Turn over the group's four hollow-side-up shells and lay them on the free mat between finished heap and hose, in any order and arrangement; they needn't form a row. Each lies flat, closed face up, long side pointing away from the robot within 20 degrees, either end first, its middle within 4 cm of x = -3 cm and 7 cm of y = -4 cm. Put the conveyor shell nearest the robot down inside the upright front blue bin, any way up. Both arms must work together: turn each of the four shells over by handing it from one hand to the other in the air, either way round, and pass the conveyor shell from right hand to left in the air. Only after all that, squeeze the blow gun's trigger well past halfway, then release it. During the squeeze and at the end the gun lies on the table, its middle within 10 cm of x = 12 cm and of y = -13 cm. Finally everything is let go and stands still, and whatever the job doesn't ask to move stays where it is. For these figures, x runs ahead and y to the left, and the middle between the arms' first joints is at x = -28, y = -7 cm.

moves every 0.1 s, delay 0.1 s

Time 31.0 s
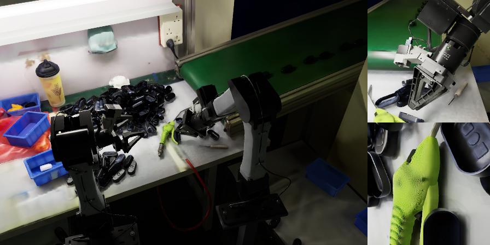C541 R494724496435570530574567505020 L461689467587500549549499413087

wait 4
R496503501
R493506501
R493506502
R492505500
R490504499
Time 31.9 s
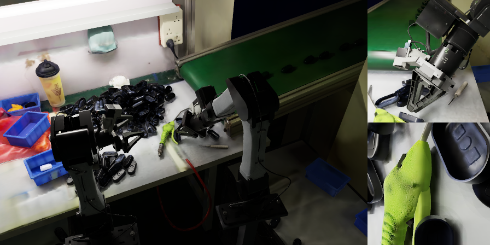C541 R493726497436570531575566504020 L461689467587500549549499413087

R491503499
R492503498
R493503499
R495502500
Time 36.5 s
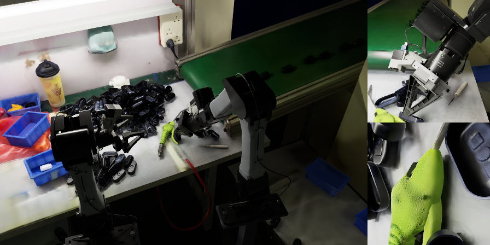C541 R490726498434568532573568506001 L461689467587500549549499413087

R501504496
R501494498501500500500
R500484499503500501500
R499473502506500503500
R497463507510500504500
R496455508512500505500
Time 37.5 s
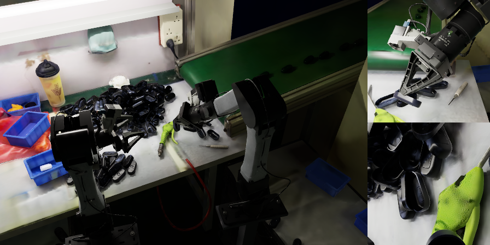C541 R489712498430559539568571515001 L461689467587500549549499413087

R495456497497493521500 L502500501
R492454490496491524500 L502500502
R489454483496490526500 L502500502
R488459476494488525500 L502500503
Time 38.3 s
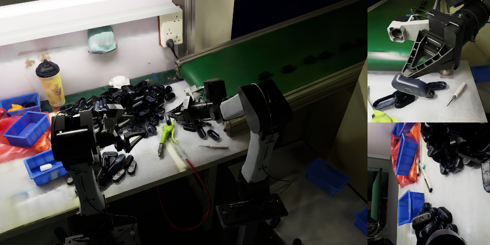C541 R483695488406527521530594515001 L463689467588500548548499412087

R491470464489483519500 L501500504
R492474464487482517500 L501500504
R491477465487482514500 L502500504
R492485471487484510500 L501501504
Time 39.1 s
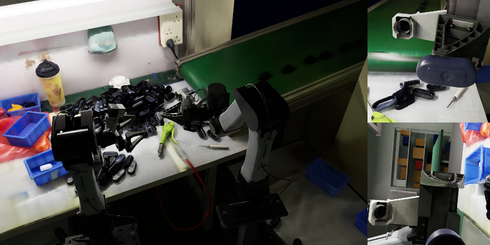C541 R478683473400500496500600509001 L463690468588500548548499412087

R498507497493496499500 L500500503
R499509499494497498500 L500499503
R499508500496497499500 L500499503
R499508501497497499500 L500499502
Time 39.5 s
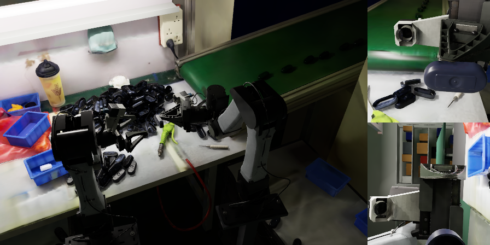C541 R478685472400500493500600501001 L463690468587500549549498413087

R499508501497498499500 L500499502
R499504500 L500499502
L500499502
L500499502
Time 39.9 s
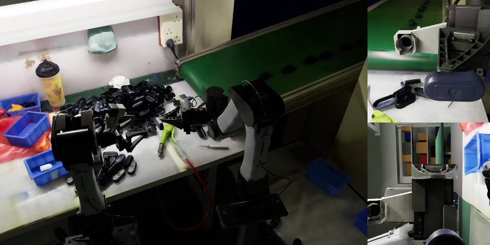C541 R478687472400501493501600497001 L463690468587501549549498413087

L500499502
L500499502
L499499502
R499498500 L499499501
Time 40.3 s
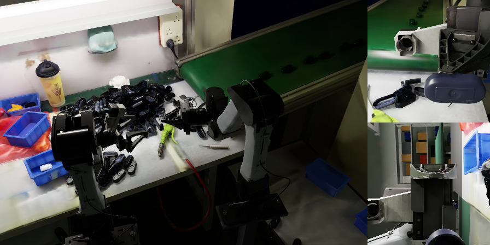C541 R478688472400501492501600497001 L463690468587501549549498413087

R500497501 L500499501
R500497501 L499499501
R499497502 L499499501
R499497502 L500499501
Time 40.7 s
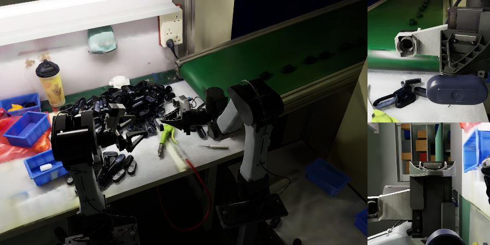C541 R478688471400501491501600497001 L463690468587501549549498413087

R499497502 L500499501
R499496502 L499499501
R500496502 L499499501
R500496502 L512500503
R500496502 L521501504
R500496503 L519501504
R500496502 L515502505
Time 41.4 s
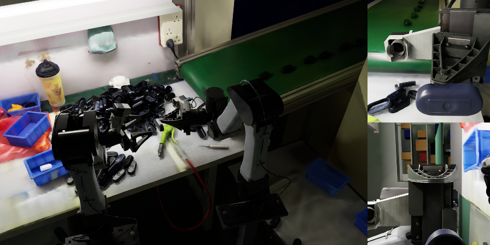C541 R478688471400501491501600497001 L468690468588501547547498412087

R499496502 L514503505
R499496503 L514504504
R500496503 L511505504
R500496503 L507506503
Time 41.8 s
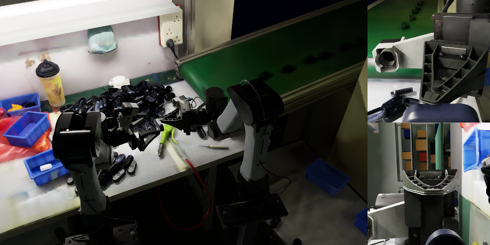C541 R478688471400501491501600497001 L474689469588500548548500412087

R500496503 L506507503
R499496503 L506508502
R499496503 L507508502
R500496503 L505509502
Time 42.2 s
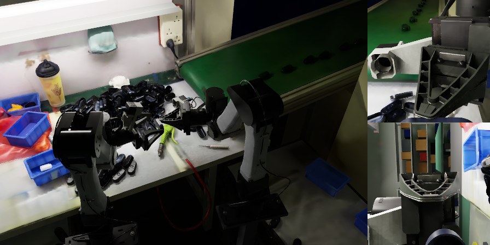C541 R478688471400501491501600497001 L477689469587500548548501413087

R500496503 L504510502
R499496503 L502510501
R499496503 L501510500
R500496503 L500510499
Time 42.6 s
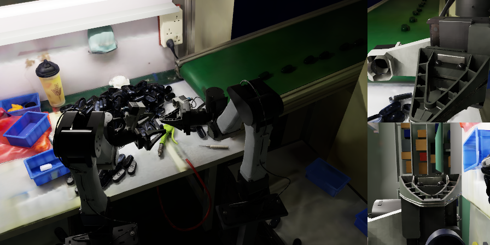C541 R478688471400501491501600497001 L478689470587500549549501413087

R499496503 L500510499
R499496503 L500510499497500499500
R500496503 L500510499
R500496503 L500511499496500499500
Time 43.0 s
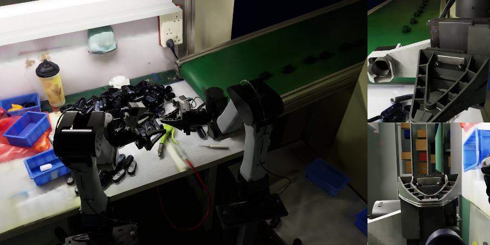C541 R478688471400501491501600497001 L478689470587499549549502413087

R499496503 L500510499496500499500
R499496503 L500509499496500499500
R499496503 L500510499495500500500
R499496503 L500510499495500500500
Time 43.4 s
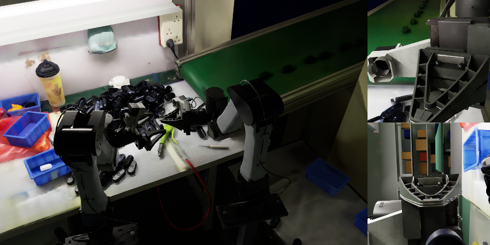C541 R478688471400501491501600497001 L478689470587499549549503413087

R500496503 L500509499496500500500
R500497502 L500507499
R500498502 L500507499
R500498502 L500507499
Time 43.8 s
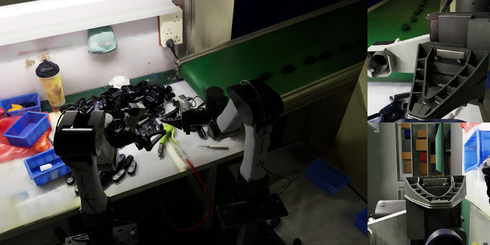C541 R478688472400501491501600498001 L478690470587500549549501413087

R500498502 L500507499
R500498502 L500506499
R500498502 L500505500
L500504500
L500504500
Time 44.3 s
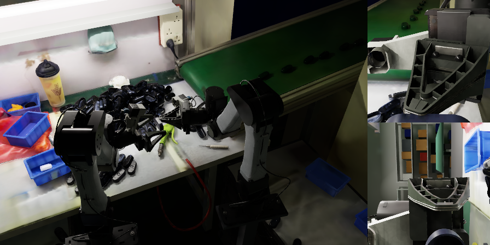C541 R477687472400501491501600498001 L478691469587500549549500413087

L500504500
L500504500
L500504500
L500503500
hold
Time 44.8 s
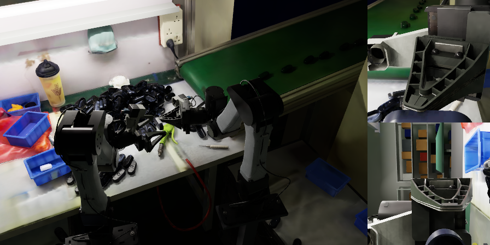C541 R477687472400501491501600498001 L478691469587500549549500413087

hold
hold
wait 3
L500492503502500500495
L500484506504500500495
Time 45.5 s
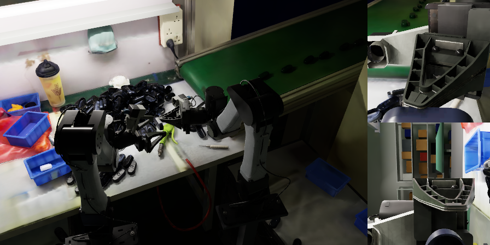C541 R477687472400501491501600498001 L478692469587501549549499413086

L500480507506500500492
L500473508509500499492
L500477507508500499492
L500484505505500500495
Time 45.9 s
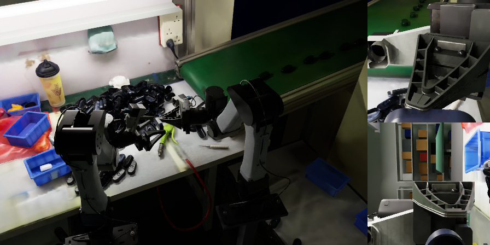C541 R477687472400501491501600498001 L478691470587501549549499413074

L500489503503500500500
L500491502
L500492501503500500500
L500495501501500500500
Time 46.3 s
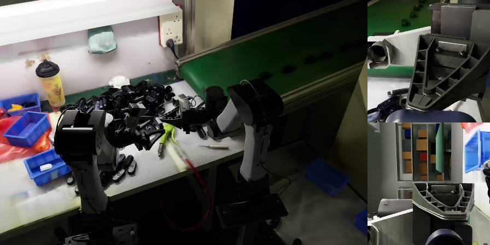C541 R477687472400501491501600498001 L478692470587501549549498413072

L500495501
L500495500
L500494501
L500495501
L500494501
L500494501
L500495500
L500494501
L500494501
L500494501
L500494501
L500494501
L500494501
L500494500
L500494501
L500494501
L500495501
L500495501
L500495501
L500495501
L500495501
L500495501
L500495501
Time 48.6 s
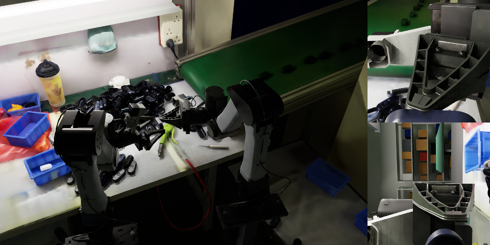C541 R477687472400501491501600498001 L478691470587501549549498413072

L500496501
L500497501
L500498501
L500498501
L500498501
L500498501
L500498501501500500495
L500498501501500500495
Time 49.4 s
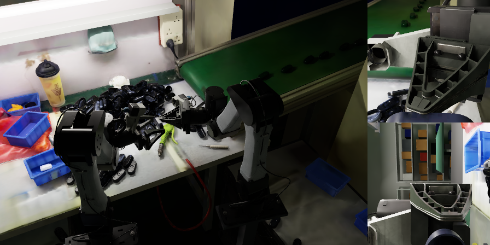C541 R477687472400501491501600498001 L478691470587501549549498413070

L500498501501500500492
L500498501501500500492
L500498501501500500492
L500498501501500500492
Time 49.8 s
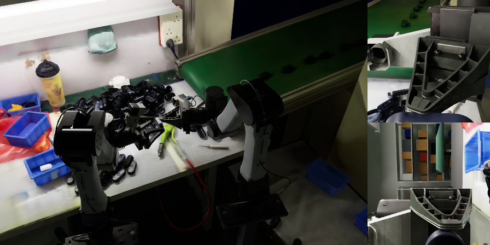C541 R477687472400501491501600498001 L478691470587501549549498413060

L500498501501500500492
L500498501501501500492
L500498501501501500495
L500498501501500500495
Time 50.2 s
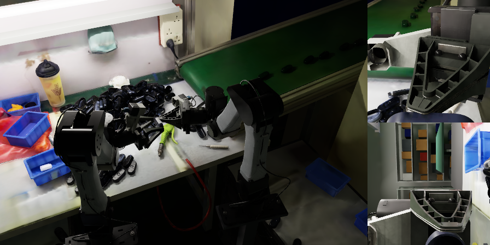C541 R477687472400501491501600498001 L478691470587501549550498413056

R500500500500500500517 L500498501501500500506
R500500499500500500517 L500498501
R500500499500500500511
hold
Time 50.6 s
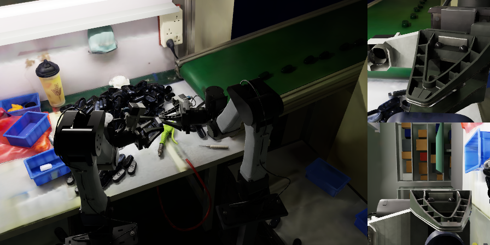C541 R477687472400501491501600498017 L478691470587501550550498413056

hold
hold
R513500501 L495500497499500501500
R526500502 L490500494498500503500
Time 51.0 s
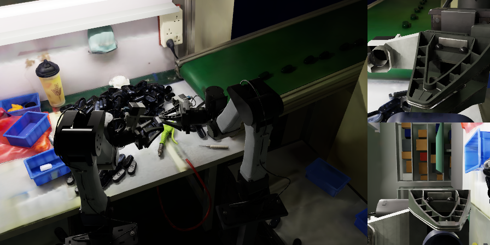C541 R478687472400501491501600498017 L478690470587501550550498413056

R531501502502501498500 L489501493496500507500
R530503497504502495500 L489501492496500510500
R524505493510502494500 L493498492499501513500
R520502494518503494500 L495497493502501515500
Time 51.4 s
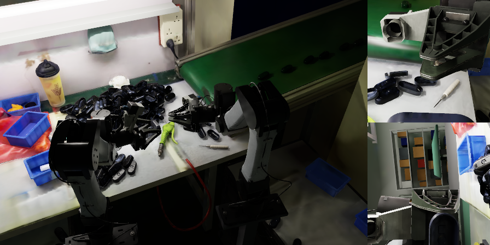C541 R487688474400507496507599491017 L476693467586515549551489414056

R519502498523505492500 L496499493502501518500
R519500503527506491500 L497502495501501521500
R519498510531508489500 L498503496502501524500
R520500514531508486500 L500504497502502525500
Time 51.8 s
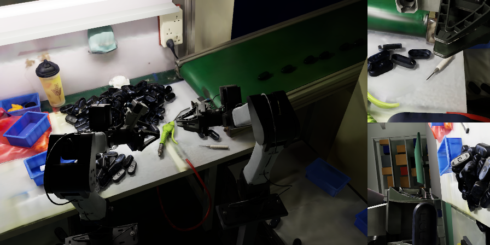C541 R493691472401517501517599497017 L475693464583533545551488415056

R521504514529508484500 L500507497501503526500
R521505515529508483500 L500508498499503526500
R521505515528507481500 L499509499498504526500
R521506514525507480500 L499510499497504526500
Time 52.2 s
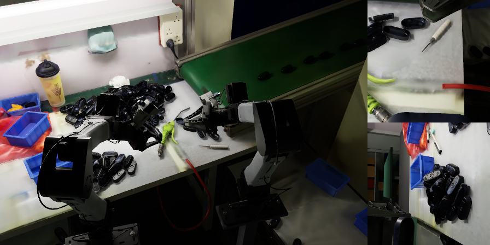C541 R499693474406531514533593515017 L477694460574555539549496413056

R522507515523506479500 L498514500495505526500
R523508514521506479500 L498517499493505526500
R523509515520505478500 L497518499493505526500
R523509514519505477500 L496518499493505526500
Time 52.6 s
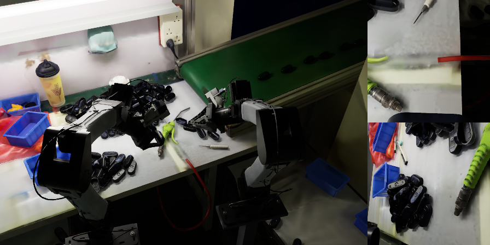C541 R506696476415546526552581528017 L478696458560575530543501410056

R523509514518504476500 L495518500493506525500
R524509514516504476500 L495518500493507525500
R524509514515503476500 L495518500492508525500
R523510513514502476500 L495517500492508525500
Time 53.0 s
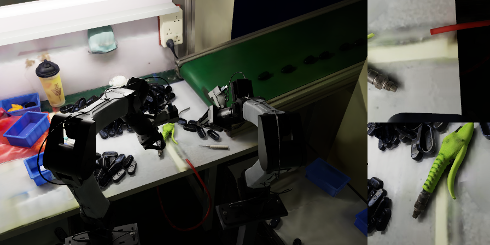C541 R512700479428559536569563536017 L479700457541589518535503407056

R522511513513501475500 L494518501492509525500
R522512513513501474500 L493518501492509524500
R517514515511500477500 L493517501493509523500
R513516515509499481500 L493515501493508520500
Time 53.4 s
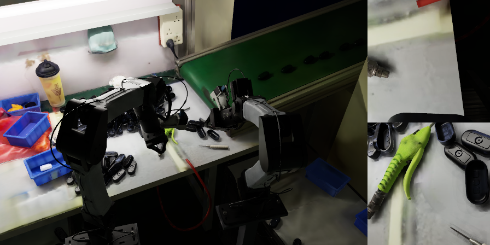C541 R519704482446571545583538540017 L479704456517598506524502403056

R510516515507499485500 L494513501494507517500
R506515509503499489500 L494511501496505512500
R501515505501499493500 L495513500497504508500
R498514505500499496500 L495514499496502506500
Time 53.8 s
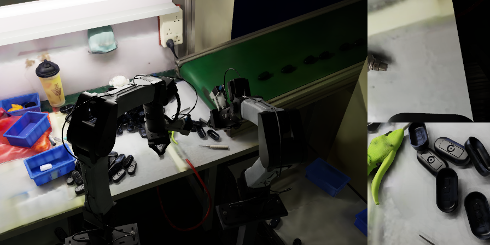C541 R522706487454573550587526542017 L479705457505600503518502402056

R497516504499499497500 L496516497495502505500
R497517501498499497500 L497517497495502504500
R496517500498499498500 L497517496496502504500
R496518500497499498500 L497518496496502504500
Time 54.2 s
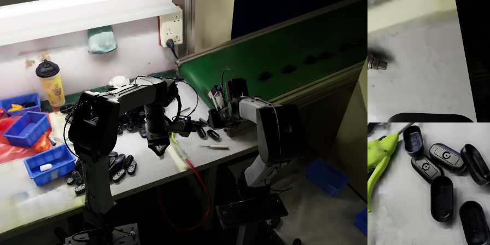C541 R521708489455573551587524543017 L478707458503600503518502402056

R497519498497499498500 L496519494495501504500
R498517496496499498500 L495519492494501504500
R498514495497499499500 L495518491494501504500
R498513494497499499500 L495518491494501504500
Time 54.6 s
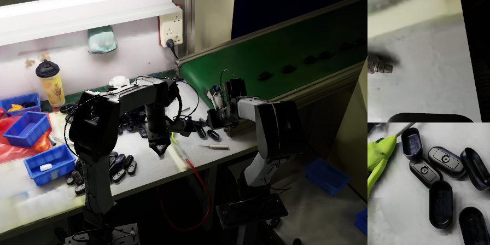C541 R521709491455573551587524543017 L479707459503600504517504402056

R498513494497499499500 L495518491494501504500
R498513494497499499500 L494518490494501504500
R498513494497499499500 L494518490493501504500
R498513493497499499500 L494518490493501504500
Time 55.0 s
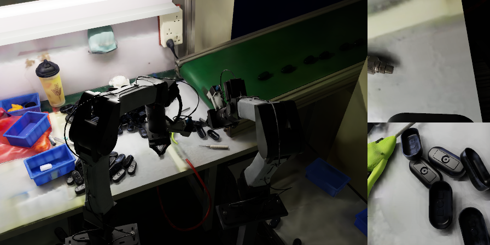C541 R520709491455573552587523543017 L479707459503600504517504402056

R499513493497499499500 L495517491494501504500
R499513493497500499500 L495517491494501504500
R499513494497499499500 L495517491494501504500
R499513494497499499500 L494517491494500504500
R498512494497499499500 L494517491494500504500
R498512494497499499500 L494517491494500504500
R498512494497499499500 L495517490494500504500
R499512494497500499500 L495517490493501504500
R498512494497499499500 L496513492495501503500
R499511495497500499500 L496510494496500502500
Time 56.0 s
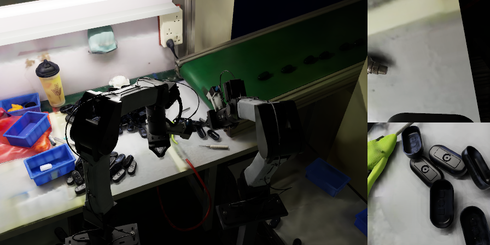C541 R520710490455573551587523543017 L478709458502600502516502401056

R500509496 L496509494496500502500
R500509496 L496510494496500502500
R500509496 L496509494496500502500
R500509496 L496509494496500502500
R500509496 L496509494496500502500
R500509496 L496509494496500502500
R500507497 L496509494496500502500
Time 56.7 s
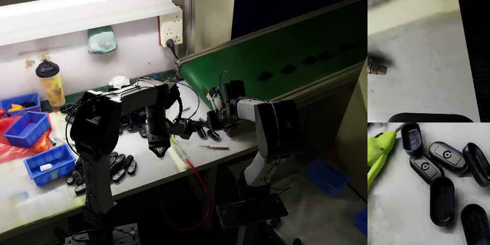C541 R520711490455574550587523543017 L478709458502600502516502401056

R500504498 L497509494496500502500
R500502499 L498506496497500502500
L499503497
L499501498
